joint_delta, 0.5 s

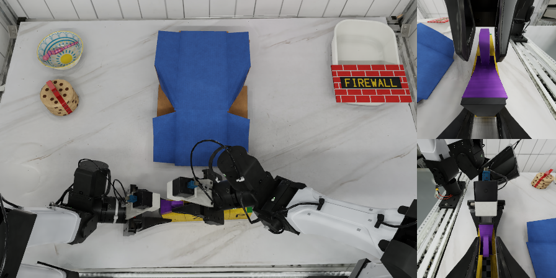R joints 52 90 41 14 -33 -22, 175 68 105, -1 88 -48, 100 2 1, 29. L joints -15 89 12 24 62 50, 173 102 29, 3 -93 -37, -100 -4 0, 35. Camera -7 6 846, 40 0 -91, -1 -100 0

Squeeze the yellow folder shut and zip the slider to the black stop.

R456384528339483494501 L500500500500500500465
